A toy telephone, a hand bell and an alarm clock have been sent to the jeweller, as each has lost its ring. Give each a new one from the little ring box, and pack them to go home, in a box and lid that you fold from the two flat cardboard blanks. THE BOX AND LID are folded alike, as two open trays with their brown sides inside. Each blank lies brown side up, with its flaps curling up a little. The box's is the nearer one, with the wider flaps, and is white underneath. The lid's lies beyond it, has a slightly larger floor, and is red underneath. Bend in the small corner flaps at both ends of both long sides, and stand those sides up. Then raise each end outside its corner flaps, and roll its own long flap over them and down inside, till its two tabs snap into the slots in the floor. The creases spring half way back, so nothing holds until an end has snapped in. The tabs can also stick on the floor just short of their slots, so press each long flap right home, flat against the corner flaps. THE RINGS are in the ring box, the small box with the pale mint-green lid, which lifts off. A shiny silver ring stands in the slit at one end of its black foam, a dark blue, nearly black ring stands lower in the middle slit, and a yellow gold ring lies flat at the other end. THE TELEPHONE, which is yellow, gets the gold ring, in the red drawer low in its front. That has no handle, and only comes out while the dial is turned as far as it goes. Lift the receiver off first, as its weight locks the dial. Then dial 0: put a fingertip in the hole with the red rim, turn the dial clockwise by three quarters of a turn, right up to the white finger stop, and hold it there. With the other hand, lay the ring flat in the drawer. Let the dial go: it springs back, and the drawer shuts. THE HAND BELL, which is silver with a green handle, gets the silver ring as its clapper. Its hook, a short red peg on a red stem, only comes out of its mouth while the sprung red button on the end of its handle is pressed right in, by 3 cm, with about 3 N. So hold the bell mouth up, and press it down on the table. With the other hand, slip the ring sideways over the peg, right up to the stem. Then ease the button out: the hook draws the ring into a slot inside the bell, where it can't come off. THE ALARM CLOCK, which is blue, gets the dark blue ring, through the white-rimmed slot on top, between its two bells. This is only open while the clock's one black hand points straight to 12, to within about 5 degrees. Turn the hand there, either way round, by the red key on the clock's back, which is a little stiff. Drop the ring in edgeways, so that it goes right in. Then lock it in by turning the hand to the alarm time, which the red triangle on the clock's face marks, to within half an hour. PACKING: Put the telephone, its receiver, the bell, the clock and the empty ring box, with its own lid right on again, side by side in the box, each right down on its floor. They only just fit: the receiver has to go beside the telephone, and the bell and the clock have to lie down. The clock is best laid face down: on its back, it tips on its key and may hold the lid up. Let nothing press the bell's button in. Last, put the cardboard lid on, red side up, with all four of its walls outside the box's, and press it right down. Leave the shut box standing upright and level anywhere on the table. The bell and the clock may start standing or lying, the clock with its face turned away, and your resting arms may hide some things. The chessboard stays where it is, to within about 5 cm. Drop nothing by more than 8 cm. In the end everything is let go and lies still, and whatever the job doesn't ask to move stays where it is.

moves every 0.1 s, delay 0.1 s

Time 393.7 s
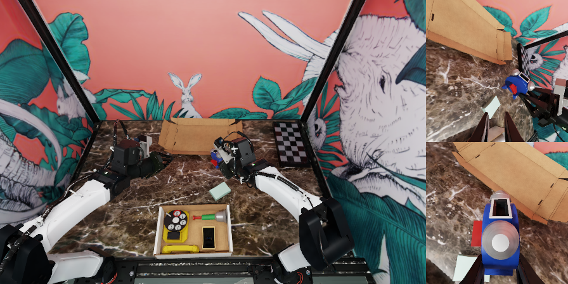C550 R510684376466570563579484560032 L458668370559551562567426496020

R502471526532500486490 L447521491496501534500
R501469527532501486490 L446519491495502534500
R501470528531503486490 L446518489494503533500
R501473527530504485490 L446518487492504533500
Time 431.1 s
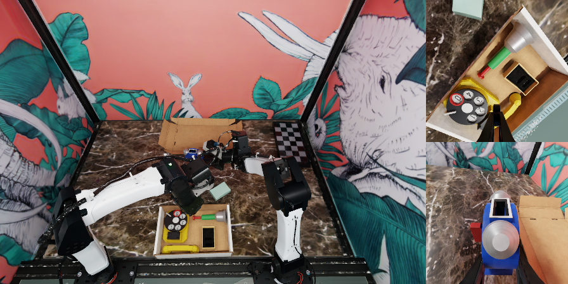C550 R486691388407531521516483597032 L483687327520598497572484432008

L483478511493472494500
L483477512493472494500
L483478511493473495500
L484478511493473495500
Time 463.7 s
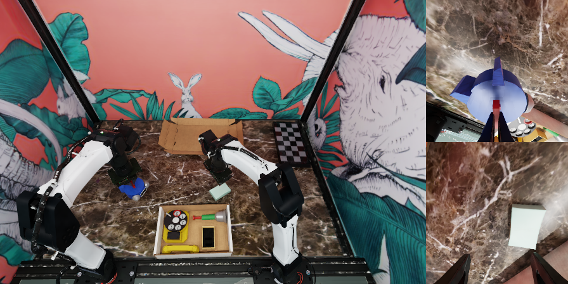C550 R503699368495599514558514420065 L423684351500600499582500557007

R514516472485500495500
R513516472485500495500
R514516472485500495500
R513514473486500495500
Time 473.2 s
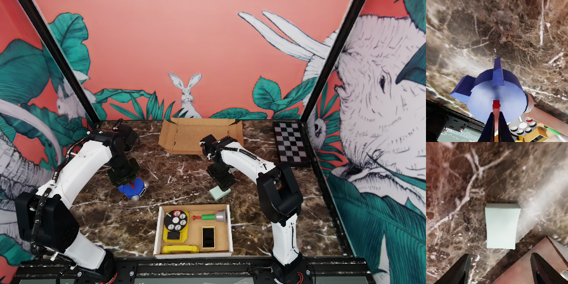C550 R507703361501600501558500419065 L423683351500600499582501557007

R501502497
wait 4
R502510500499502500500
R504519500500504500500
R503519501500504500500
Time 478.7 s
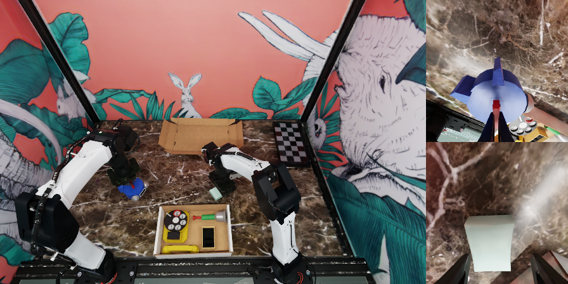C550 R509712359502600497555496416065 L423683351500600499582501557007

R498502504
R499502504
R499502504
R499501504
R498500504
R498500504
R498500504
R498500504
R498500504
R498500503
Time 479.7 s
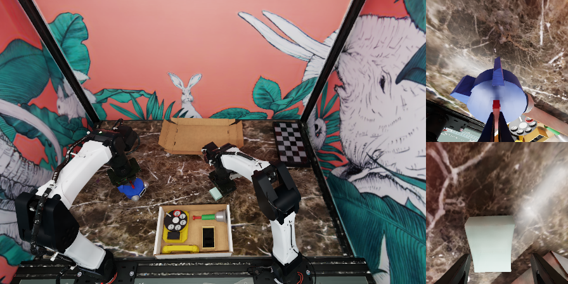C550 R509712359502600497555497416065 L423683351500600499582501557007

R499500503
hold
hold
hold
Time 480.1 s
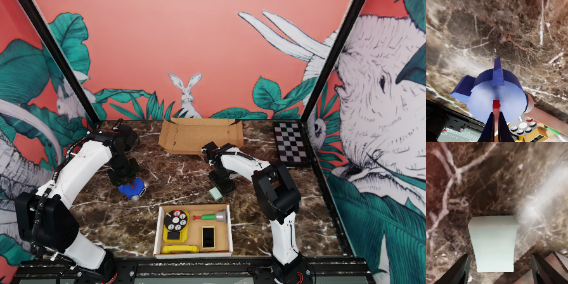C550 R508713360501600498555498416065 L423683351500600499582501557007

R500500501
R499499502
R500500501
R500500500
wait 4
R499498502501499501500
R497495505503499501500
R497495504503499501500
R497495504
R498496503
R499495503
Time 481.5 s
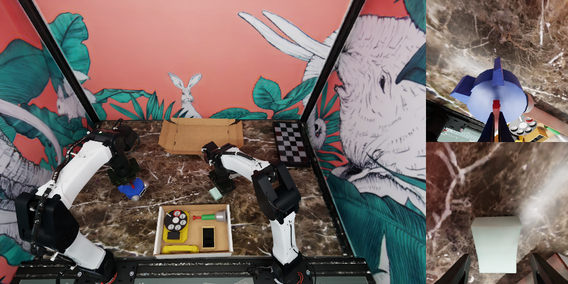C550 R508713361501600499555499416065 L423683351500600499582501557007

R499495503
R499496502
R499496502
R499496502
R499496502
R499496502
R499496502
R499496502
R499496502
R499495502
R499493503
R500495503
R500496502
R500496502
R500496502
R500496502
R500496502
R499496502
R500496502
R500496502
R500496502
R500496502
R500496502
R500496502
R499496502
R499497501
hold
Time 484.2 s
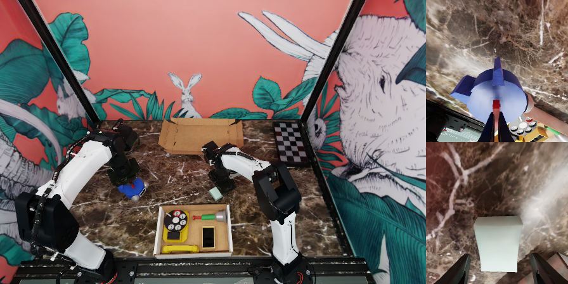C550 R508712361501600500555500416065 L423683351500600499582501557007

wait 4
R500503501
R500506501
R500510501
R500512500
R501515498
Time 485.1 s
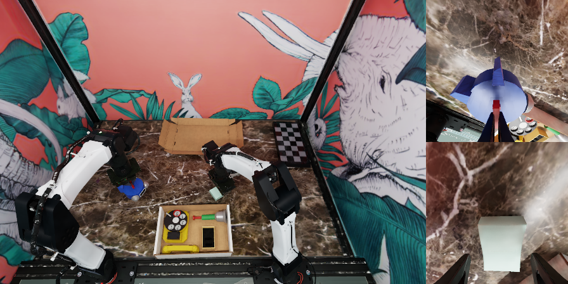C550 R507712362500600502555502416065 L423683351500600499582501557007

R502518496
R503518495497500499500
R503516495497500498500
R503515495497500498500
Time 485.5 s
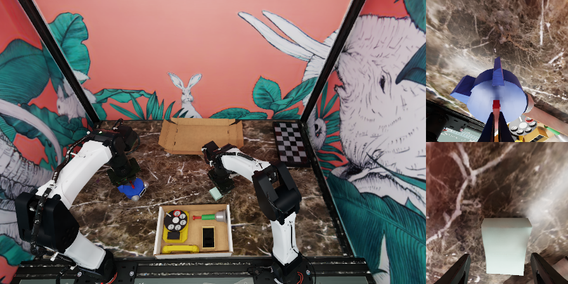C550 R507713363499600504554504416065 L423683351500600499582501557007

R503515494496500498500
R504515494496500498500
R504515493496500498500
R503515493496500498500
R503515493496500498500
R504515493496500498500
R504515493496500498500
R504515493496500498500
R503515493496500498500
R503514493496500498500
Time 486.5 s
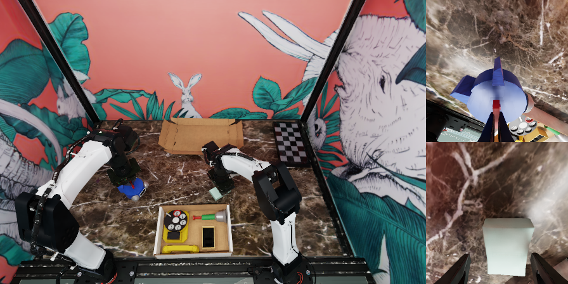C550 R507713363498600504554504416065 L423683351500600499582501557007

R503513494496500498500
R503512495497500498500
R503512495497500498500
R503512495497500498500
R503512495497500498500
R503512495497500498500
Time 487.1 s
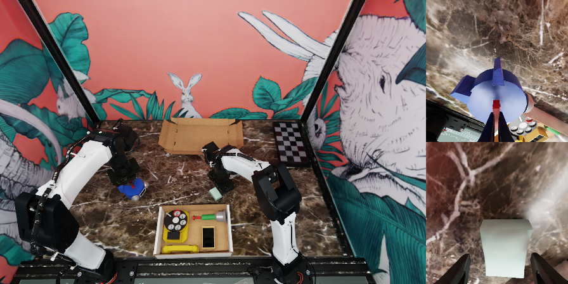C550 R507714363499600504554504416065 L423683351500600499582501557007

R502511495497500498500
R502510496497500499500
R502510497497500499500
R502510497497500498500
R501509496497500498500
R501509496497500499500
R502509497497500499500
R502509497497500499500
R501509496497500499500
R501508496497500499500
R501509496497500499500
R501510496497500499500
R501511495497500499500
R501510496497500499500
R501508496497500499500
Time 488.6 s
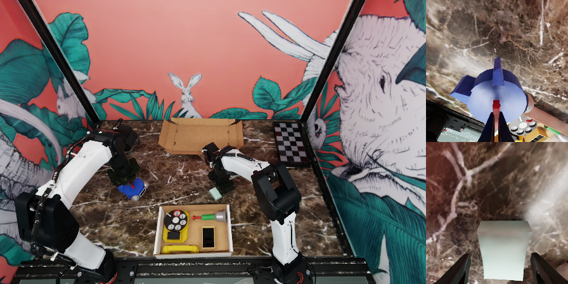C550 R507715362499600503555503416065 L423683351500600499582500557007

R501508496497500499500
R501508496497500499500
R501508497497500499500
R501508497497500499500
R501508496497500499500
R501508496497500499500
R501508496497500499500
R501508496497500499500
R501508496497500499500
R501507496
R500505497
R500502498
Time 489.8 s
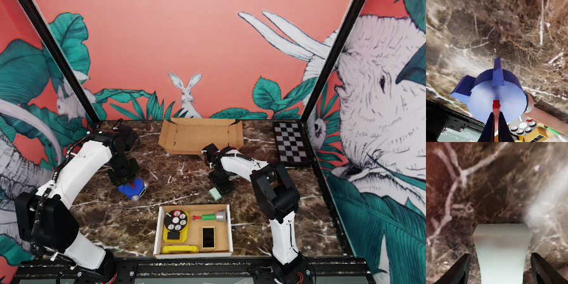C550 R508716362500600502555502416065 L423683351500600499582500557007

R500501498
hold
hold
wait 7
R500500499500500499477
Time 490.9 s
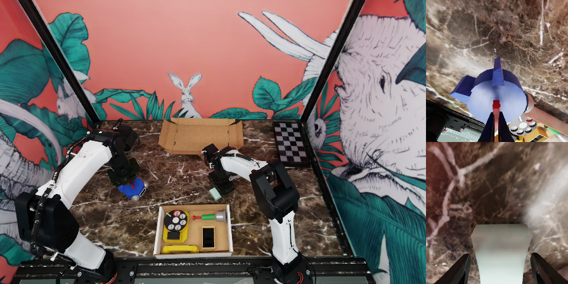C550 R508716362500600501555501416065 L423683351500600499582500557007

R501500499500500499477
R501500500500500499487
R501500500500500500493
R501500500500500500493
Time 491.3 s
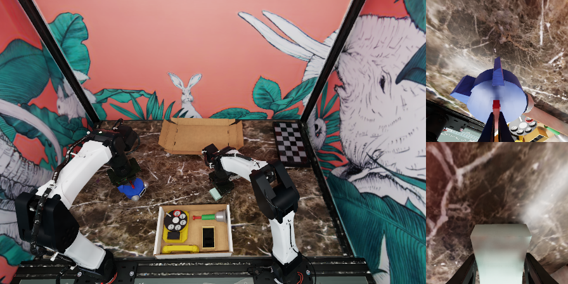C550 R508716361500600501555501416050 L423683351500600499582500557007

R501500500500500500493
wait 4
R500485500
R500470500
R500447499
R498426503
R498422496504497502490
R499426487505494502490
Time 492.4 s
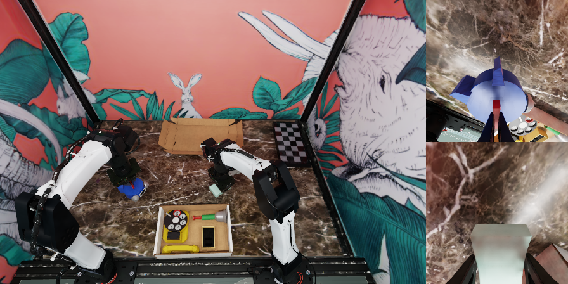C550 R507706362501600499555499416050 L423683351500600499582500557007

R500449469505488502490
R496468459506482502490
R492482453508477503490
R490487456510475504490
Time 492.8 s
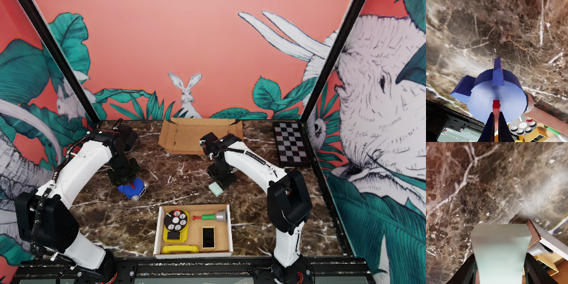C550 R507692352499600501564502424050 L423683351500600499582500557007

R490488478511482505490
R488487483513483507490
R486488481514481507490
R486489471514477507490
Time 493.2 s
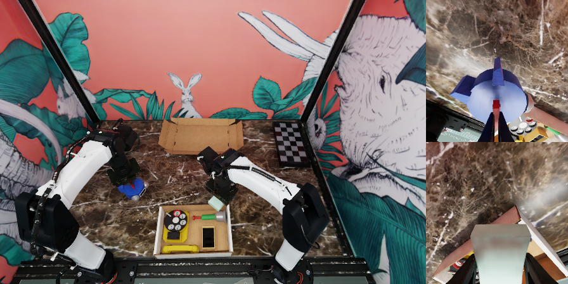C550 R506692339496600504579506439050 L423683351500600499582500557007

R484486469515475508490
R484486472515476509490
R485488473514476509490
R484489474513476509490
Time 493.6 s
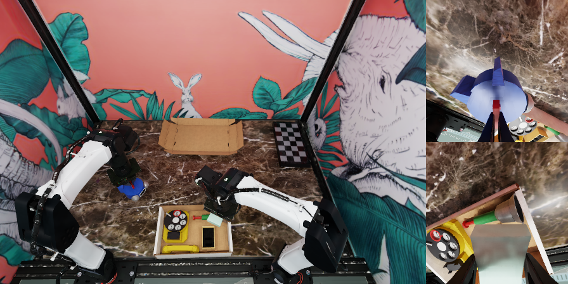C550 R504692325490599509592513462050 L423683351500600499582500557007

R484489474513475510490
R484488476513476510490
R484488479512479510490
R485487485511483509490
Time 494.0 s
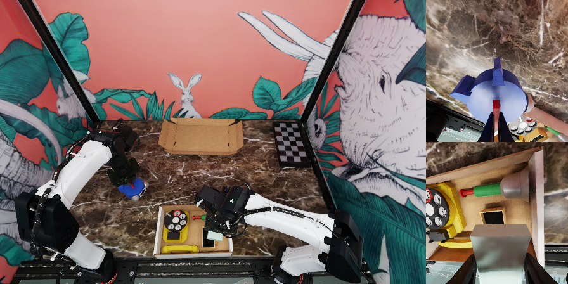C550 R502692314483598511597518486050 L423683351500600499582500557007

R486494494509489508490
R489499501508494507490
R490501504507497507490
R489499505507498508490
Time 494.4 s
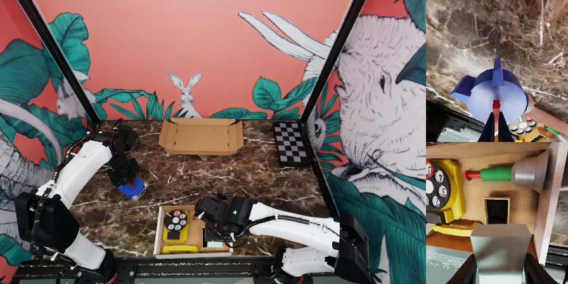C550 R501694308479597512598521501050 L423683351500600499582500557007

R487496505507498508490
R487495505507498508490
R487496505506498508504
R488497505506498508490
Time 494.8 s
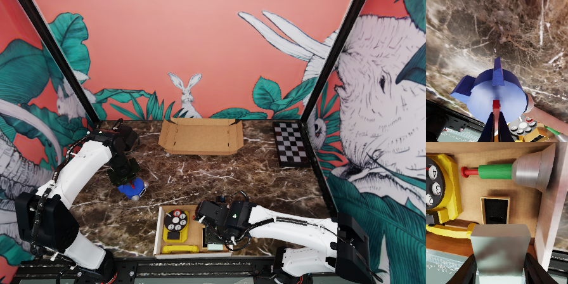C550 R501697307479597512598521504050 L423683351500600499582500557007

R488494506506499508493
R487490506506499508493
R487487506506500508493
R488487506505500507490
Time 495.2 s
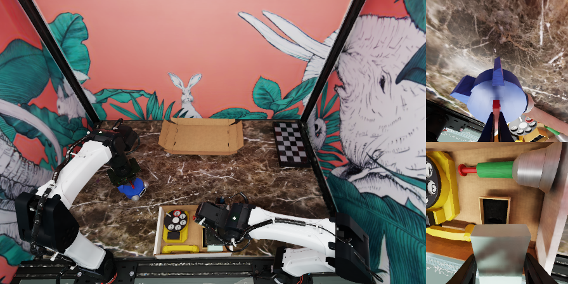C550 R501699307478597513598522505050 L423683351500600499582500557007

R489488506505500507490
R489488506505500507490
R489488506505500507490
R490488506505500507490
R490488506505500507490
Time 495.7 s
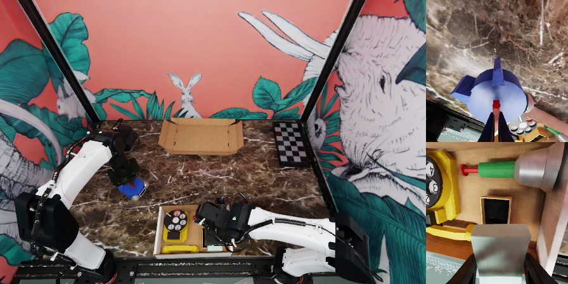C550 R500699307477597513597522505050 L423683351500600499582500557007

R491489506505500506490
R492491505504500505490
R493492505504500504490
R493492504504500504490
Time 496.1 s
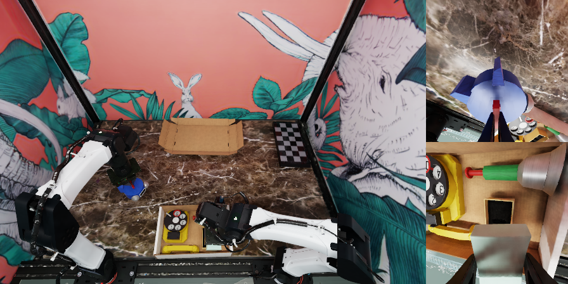C550 R500698308475596514597524505050 L423683351500600499582500557007

R493492504503500504490
R493492504503500504490
R493492504503500504490
R493492504503500504490
R493492504503500504490
R493492504503500504490
R493492504503500504504
R494492504503500504500
R495493503502500503490
R496495502
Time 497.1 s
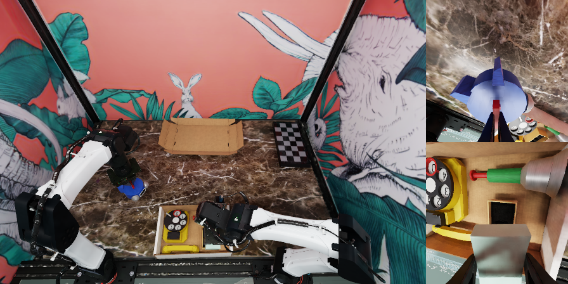C550 R499697308474595516597526506050 L423683351500600499582500557007

R497496502
R497496501
R497496501
R497496501
R497496502
R497496502
R497496502
R497496501
R497496501
R498496501
R497503502
R497508502
R498513503
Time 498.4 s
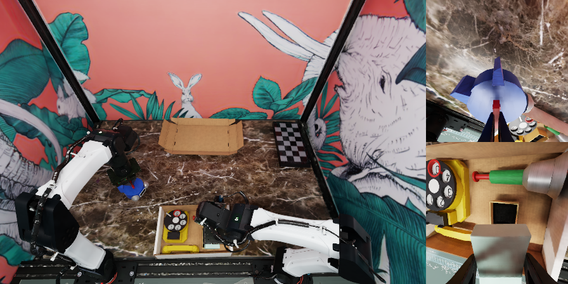C550 R498697309472595517596527506050 L423683351500600499582500557007

R501514501
R502515501
R501514502
R502516502
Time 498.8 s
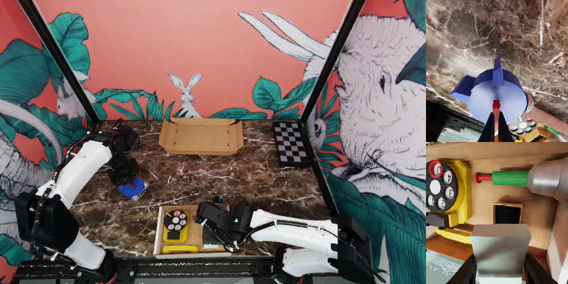C550 R497699309470594517595529507050 L423683351500600499582500557007

R503518501
R503519501
R503517501
R502513501
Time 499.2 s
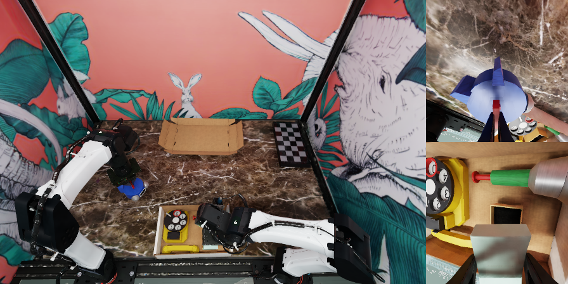C550 R497702309470594518595529508050 L423683351500600499582500557007

R503510501
R503509500
R504509500499500497504
R505510500498500497490
